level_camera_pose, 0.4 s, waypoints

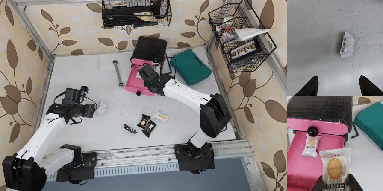R 47 774 562, 5 67 74, 100 2 -9, 32. L -309 840 407, 9 88 47, 98 0 -20, 63. Camera 969, -1 87 50, 100 1 0
R512693390505567574600502491032 L423710352509588547598500480063

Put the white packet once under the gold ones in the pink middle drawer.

R505708404519565573597498477028 L423710352509588547598500480064
